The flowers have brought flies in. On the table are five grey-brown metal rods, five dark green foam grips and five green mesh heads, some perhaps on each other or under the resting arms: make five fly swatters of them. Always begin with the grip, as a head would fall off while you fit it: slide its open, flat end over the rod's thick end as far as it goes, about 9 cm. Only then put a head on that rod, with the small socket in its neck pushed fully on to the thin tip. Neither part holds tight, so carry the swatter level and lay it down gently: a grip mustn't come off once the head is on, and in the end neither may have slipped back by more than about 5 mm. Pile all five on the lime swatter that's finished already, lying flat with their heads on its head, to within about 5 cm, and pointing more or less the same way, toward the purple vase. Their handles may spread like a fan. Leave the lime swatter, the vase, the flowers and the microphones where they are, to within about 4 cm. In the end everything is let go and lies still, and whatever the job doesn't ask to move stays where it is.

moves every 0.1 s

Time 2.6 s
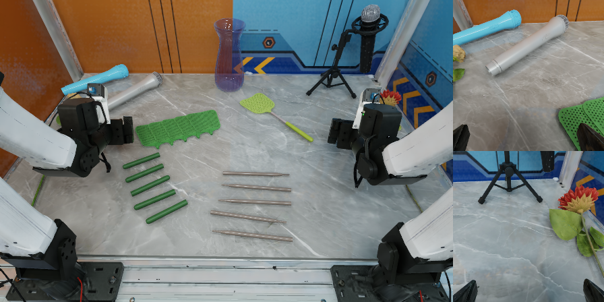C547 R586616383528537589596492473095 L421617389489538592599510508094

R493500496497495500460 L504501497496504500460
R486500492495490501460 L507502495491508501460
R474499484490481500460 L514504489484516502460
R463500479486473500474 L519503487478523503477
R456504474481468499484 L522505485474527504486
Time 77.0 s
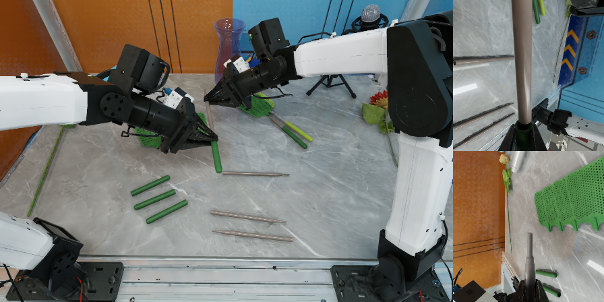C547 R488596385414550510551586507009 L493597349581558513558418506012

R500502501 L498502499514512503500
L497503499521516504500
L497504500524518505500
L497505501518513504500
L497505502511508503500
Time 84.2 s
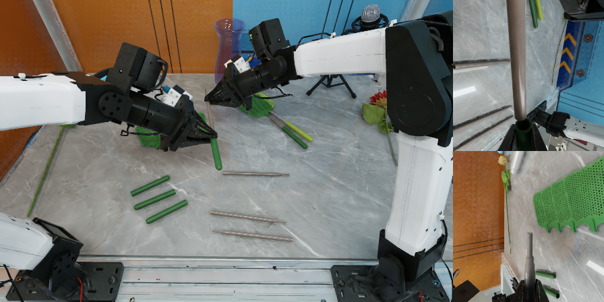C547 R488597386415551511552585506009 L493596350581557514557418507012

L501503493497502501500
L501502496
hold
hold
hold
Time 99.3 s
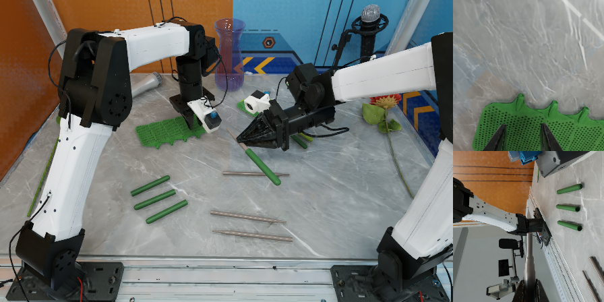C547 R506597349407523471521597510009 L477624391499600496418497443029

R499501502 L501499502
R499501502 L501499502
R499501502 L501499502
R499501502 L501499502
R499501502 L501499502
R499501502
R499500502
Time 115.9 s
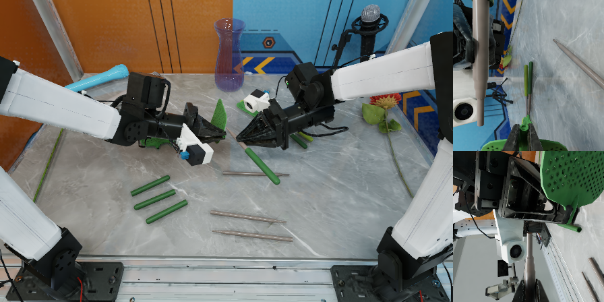C547 R506597350407523471521597511009 L498605362592536515468592476007

L501470502509498495500
L501470502509498495500
L500473502508498495500
L500482502506499497500
L500493501503499499500
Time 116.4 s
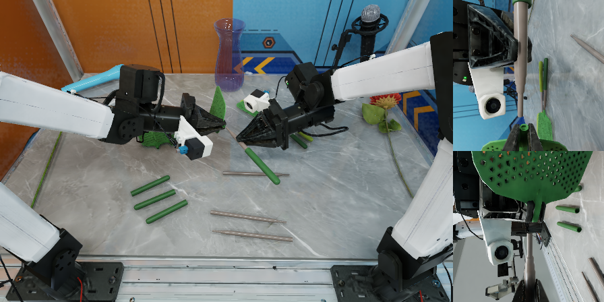C547 R506597350407523471521597511009 L498598363593530519473595482007

hold
hold
hold
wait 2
L503499499500502500500
L505497498501504499500
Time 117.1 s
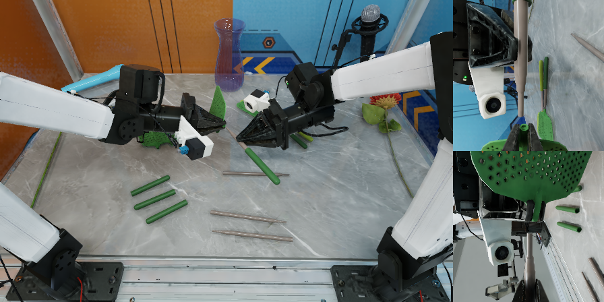C547 R506597350407523471521597511009 L498598363593530520473595483007

L505497497501504499500
L505497496501503499500
L506497495501503500500
L505497495
L504497496
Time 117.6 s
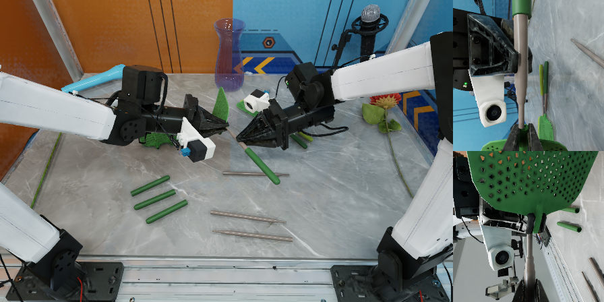C547 R506597350407523471521597511009 L500598362594530518473595483007

L503497496
L503498497
L502499498
L501499498
L501499498
L501500498
L501500498
L501500498
L501499498
L501500498
L501499498
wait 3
L500499498
L499499497
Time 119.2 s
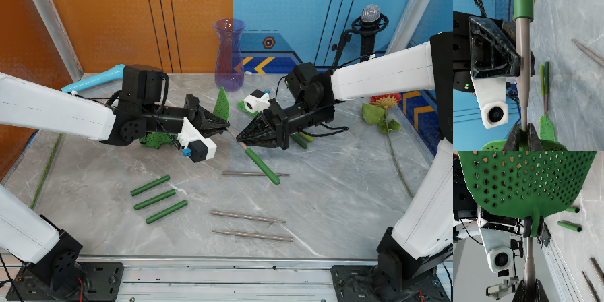C547 R506597350407523471521597510009 L500597361593530519472595484007

L498499497
L497499496
L497500496
L496500496
R500502501 L497501497
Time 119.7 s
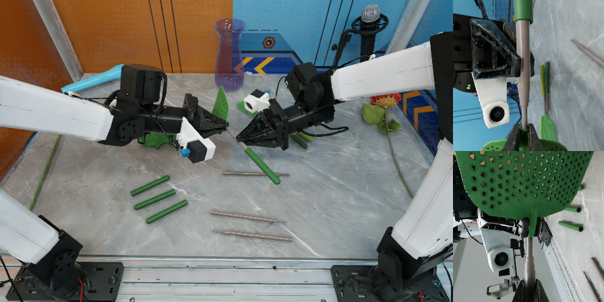C547 R506596350407522470520597510009 L500597360593530519472595485007

L498501498
L498501498501493500500
R501502500 L498501498503486501500
R501502501 L499501499505478503500
R502501503 L501500502505474503500
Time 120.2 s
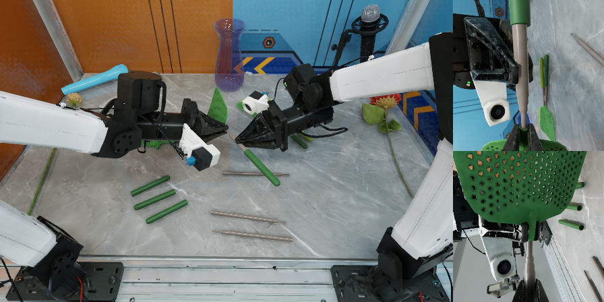C547 R506597349407522469520597510009 L499597358589532531471595486007

R502500504 L501500504503480502500
R501499504 L500499506502487500500
R501499504 L498499507500492499500
R500499502 L497499507500494499500
R500499502 L497499507500495499500
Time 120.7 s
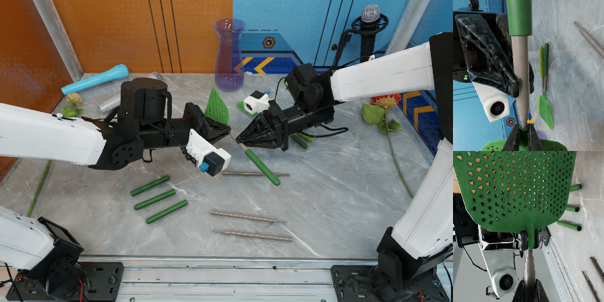C547 R506597349407523470521597511009 L500597358585533542471594485007

L497499506500496498500
L497500505500497499500
L497500505
L498500504
L499500503
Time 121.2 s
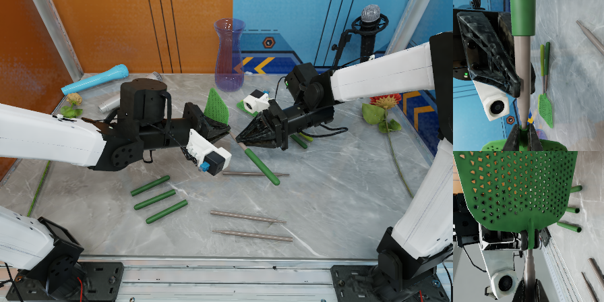C547 R506597350407523471521597511009 L500597358584532543472595484007

L499500503
L499500503
L499501502
L499501502
L499501502
L499501502
L499501502
L499501502
L499501502
L499501501
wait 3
L502501499501497501500
L504502496501494501500
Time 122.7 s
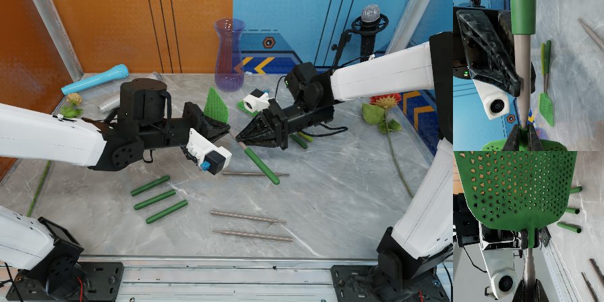C547 R506597350407523471521597511009 L500597359584532545472595485007

L506501494501495501500
L506501491501497500500
R499499498 L504500492
R499498498 L503499492
R499498498 L503499492
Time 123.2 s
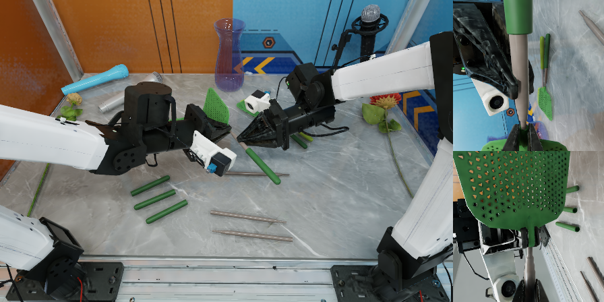C547 R507597350407524471522597510009 L501598359581533549471594485007

R498498498 L504499491
R499498498 L504499491
R499498498 L504499491
R499498498 L503499492
R499498499 L503498493
R499498500 L503499495
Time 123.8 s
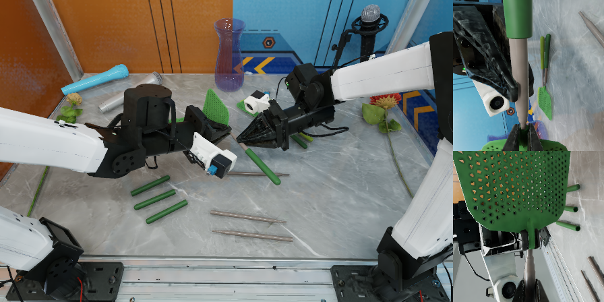C547 R506597350407524471522597510009 L501598358580532550472595484007

L503499496
L503499496
L503499496
L503499496
L503499496
L503500496
L503499496
L503500497
L503500497
L503500497
L503500497
L503500497
L502500497
L502500497
L502500497
L502500497
L502500497
L502500497499501500517
L502500497499501500517
L499500501500499500511
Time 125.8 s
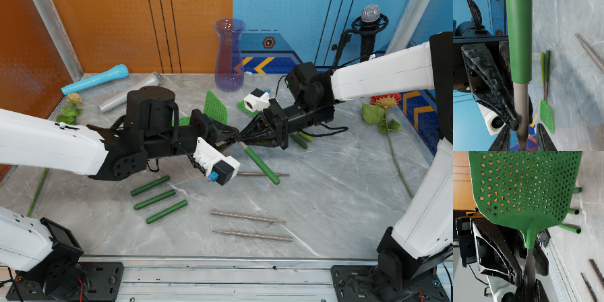C547 R506597350407523471520597512009 L504597353585532543472595486023

R501501498 L490500514501493501500
R501501498 L489500515501493501500
R501501498 L491500513501493501500
R501501498 L487498509501493501500
R501501498 L484496503501494501500
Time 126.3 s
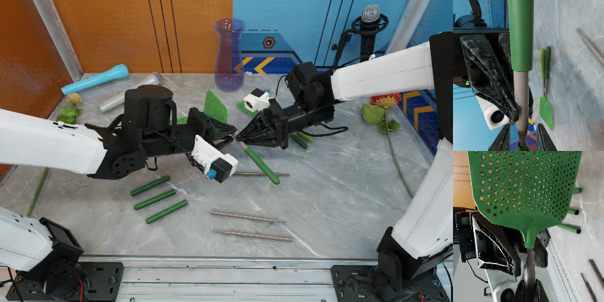C547 R506597350407523471520597512009 L502597355584531545472595485023

R501501498 L477494496501495501500
R501501498 L472495492500496501500
L466500488497493505509
L462505486494489509508
R507503508504498495492 L462516488489482515505
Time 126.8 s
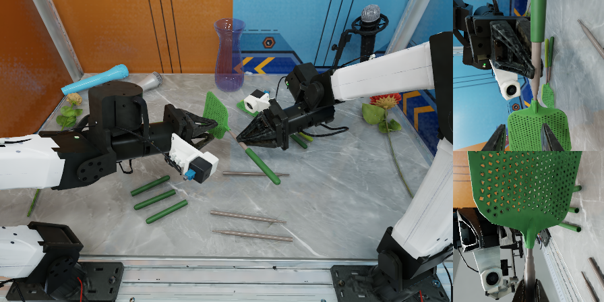C547 R506597350407523471521597511009 L491590350580530551474595485031

R515506517508497491492 L462529494484474520500
R529513533514494481492 L462540498479468523500
R542524538517492472492 L460538502478464523500
R551530537518490466492 L456529505479462520500
R556532533518489463492 L454525505479461519500
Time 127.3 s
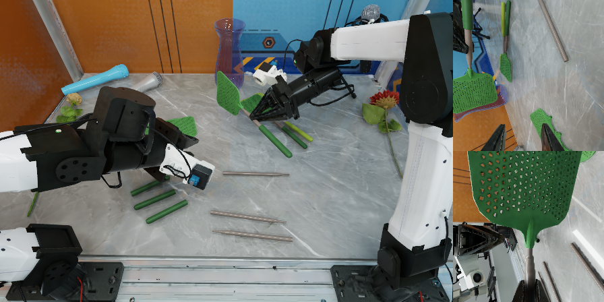C547 R516597370416550477540584536009 L480600347552559561463580453031

R557533532518489462492 L453525503477461517500
R558534536519490462492 L454525500477462516500
R559534541520491462492 L454524497476462513500
R560534545521492462492 L455523494476463512500
R561533549522494463492 L456521493476464509500
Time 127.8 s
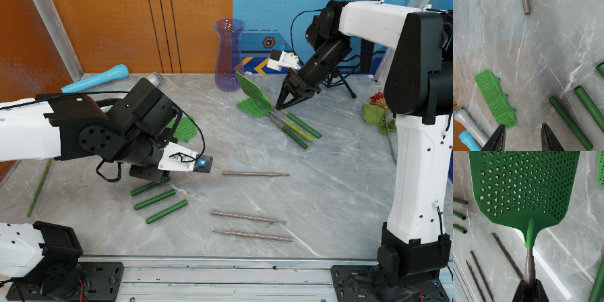C547 R533603386442581490562551560009 L469608346519582555477558422031

R562532551523495463492 L456520493476464507500
R556537553523496466492 L459519491475465505500
R550541556523496468492 L462519489474466502500
R532545546516498477492 L466519488474468499500
R517548534510499484492 L468518486474469497500
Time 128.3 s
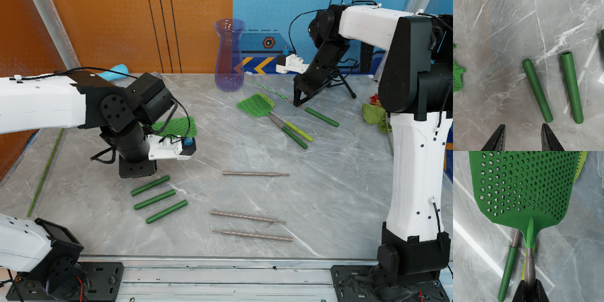C547 R550615405476596513568507573009 L453616346495596528519528406031

R508545521505500490492 L472516486475471495500
R502541513502501493492 L476515486477474493500
R499533511501501495492 L482511488481480493500
R496527510501501496492 L487508489484485494500
R493523510500501497492 L494505491489492497500
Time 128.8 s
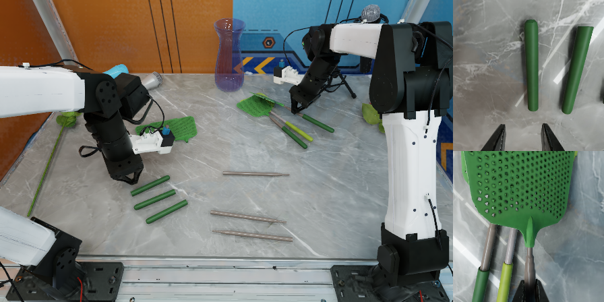C547 R551624409481597516568502573009 L444621343499600505548505413031

R491519510500501497492 L498502493492496499500
R490515512500502497492 L500500495495499500500
R490512512500502497492 L498499495496500501500
R494510509500503498492 L497499496496500502500
R498510503499503498492 L497499496496500502500
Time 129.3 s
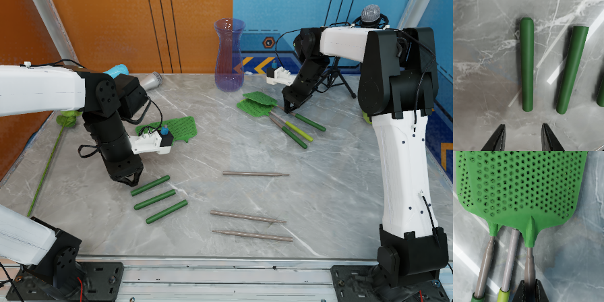C547 R547627414481597517567500574009 L444622342501600501551500414031

R501510499498503497492 L497499497497500502500
R501510499498503497492 L498500498
R501510499498503497492 L498500498
R501510499498503497492
R501509499498503498492
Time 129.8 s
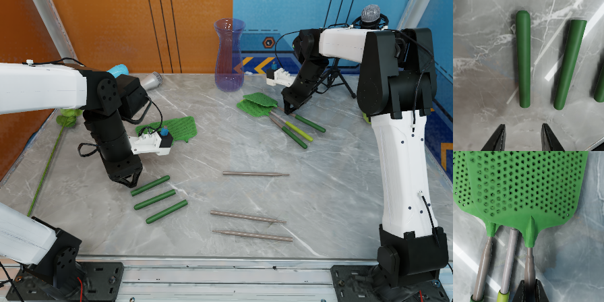C547 R547629414482597517568500573009 L444622341500600498551499414031

R501506499
R500502500
hold
hold
hold
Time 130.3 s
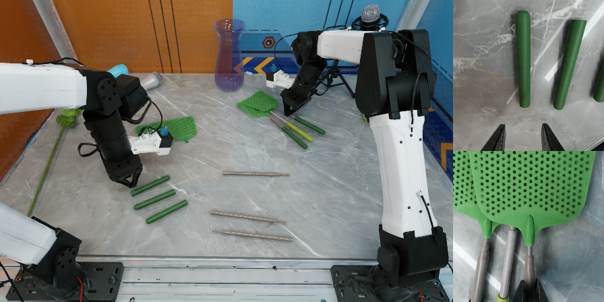C547 R547630413483597516570500572009 L444622341500600498551499414031

hold
R500500500500499500514
R500500500500499500508
R500500500500499500506
hold
hold
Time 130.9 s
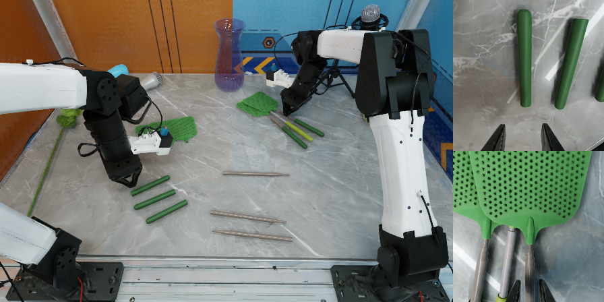C547 R547630414483597516570500572017 L443622341499600499551499414031

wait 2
R500495499
R500489499
R500478500
R500471499
R499466494500499500513
R498466487499498500513
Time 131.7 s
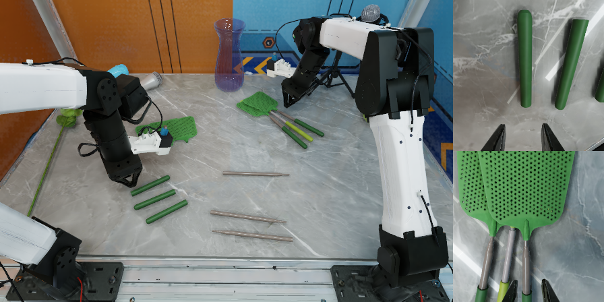C547 R547622415483597518569499572022 L443622341499600499551499414031

R490473462498494500508
R482473442500490500500
R476473427502487501500
R472471431506486502500
R472476439509486503500
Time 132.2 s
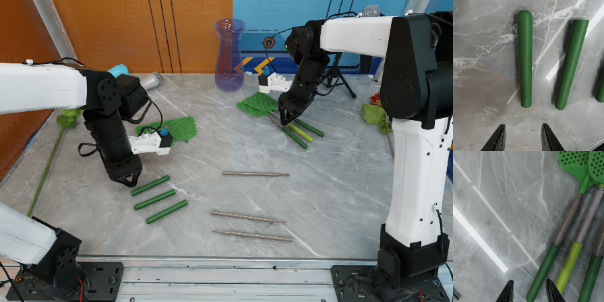C547 R540618388484598508558503581030 L443622341499600499551499414031

R473484439508486504500
R474489437506487503500
R474490436506487504500
R474491436505487504500
R475494435505488504500
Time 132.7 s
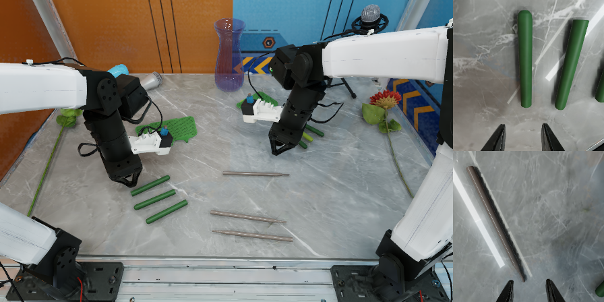C547 R530616362482598506541502591030 L443622341499600499551499414031

R475496435504489504500
R476499433503490503500
R477500434503491503500
R477501434503492503500
R480501440503494503500
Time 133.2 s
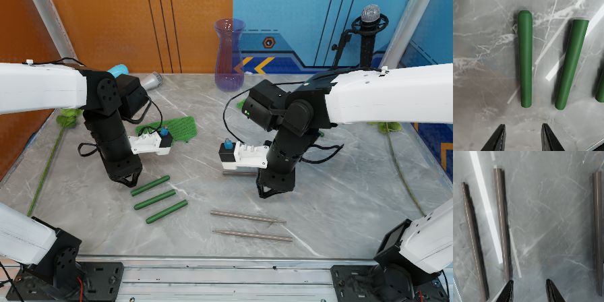C547 R519617333479598503520502598030 L443622341499600499551499414031

R481501445503496503500
R486500459503499503500
R489500469502500503500
R495499486502503503500
R499498497502505503500
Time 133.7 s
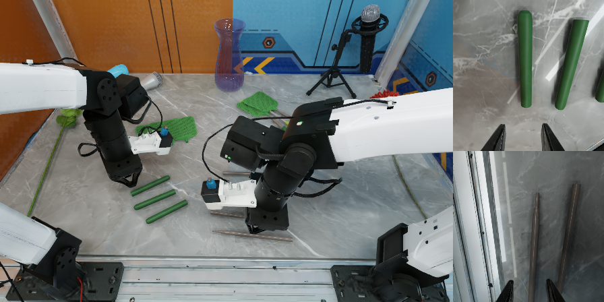C547 R512619313479598500508502600030 L443622341499600499551499414031

R501497502502505503500
R502497502502504503500
R502497502502503503500
R502497502502503503500
R501497502502502503500
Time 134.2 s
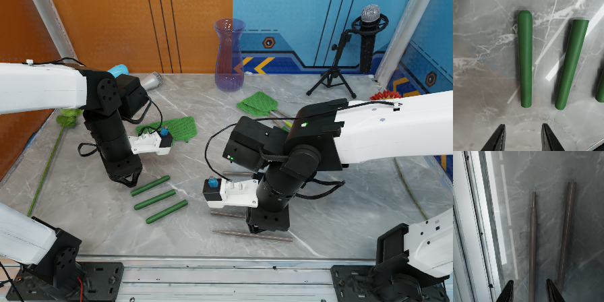C547 R512618314477597502511500599030 L443622341499600499551499414031

R500498501
hold
hold
hold
hold
R491510502 L501509500
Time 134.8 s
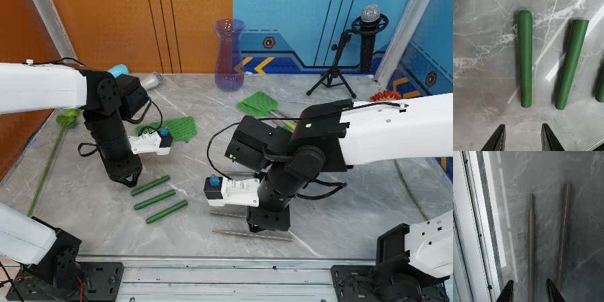C547 R512618314476597503512500599030 L443622341499600499551499414031

R481520503 L502518501
R473534505499501499500 L502529500
R470544504 L501537497
R477536504 L501530498
R485526503 L502521501
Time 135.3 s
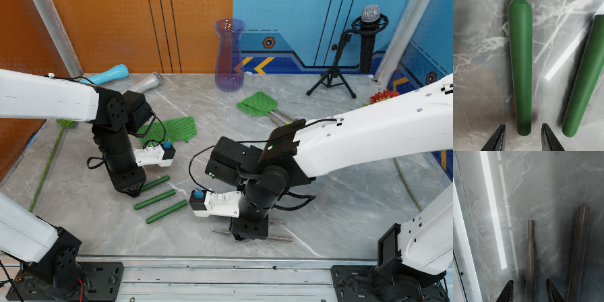C547 R505630315479598502513501599030 L443632341499600497551498414031

R491513502501501503500 L503511503
R494507501 L502507501
R496505500 L500505498
R498505499 L499505495
R499505499 L499505494
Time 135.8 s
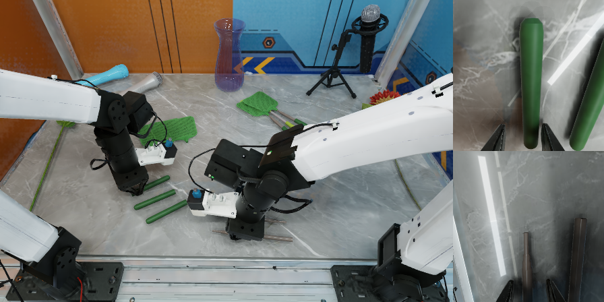C547 R503632316475597504514500599030 L444633343500600500551500414031

R500506499 L499505494
R501505499 L499504495
R500503499 L500502497
hold
hold
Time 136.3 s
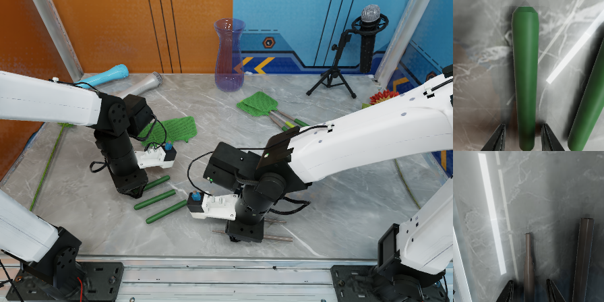C547 R503633316476597503514500599030 L444634342499600499552499414031

hold
hold
R500500500500500500470 L500500500500500500495
R500500500500500500470 L500500500500500500495
R500500500500500500488 L500500500500500500492
